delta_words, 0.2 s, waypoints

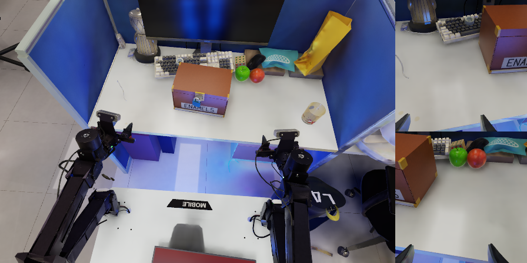R 296 711 365, -7 34 94, 100 2 7, 59. L -271 709 422, 26 33 91, 96 -2 -27, 60. Camera 908, 2 88 48, 100 -2 0

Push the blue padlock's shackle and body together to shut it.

done
